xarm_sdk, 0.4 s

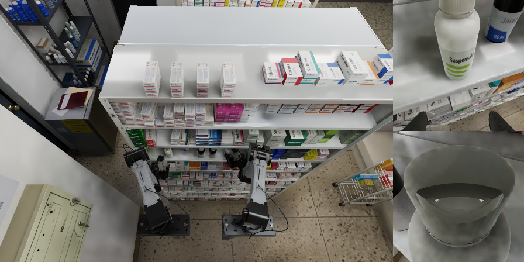R 443 -165 34, 77 51 -40, 54 -84 -3, 47. L 366 238 38, 80 -27 -54, -32 -95 0, 64. Camera -89 45 1226, 51 0 -86, 0 -100 1
right.set_servo_cartesian([443.3, -165.0, 34.1, -175.8, -66.5, 28.9])
right.set_gripper_position(431)
left.set_servo_cartesian([366.1, 237.8, 38.4, 179.8, -57.2, -18.7])
left.set_gripper_position(594)

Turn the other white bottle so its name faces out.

right.set_servo_cartesian([438.4, -156.0, 35.4, -177.4, -68.6, 38.5])
right.set_gripper_position(370)
left.set_servo_cartesian([366.0, 237.9, 38.3, 179.8, -57.1, -18.6])
left.set_gripper_position(590)
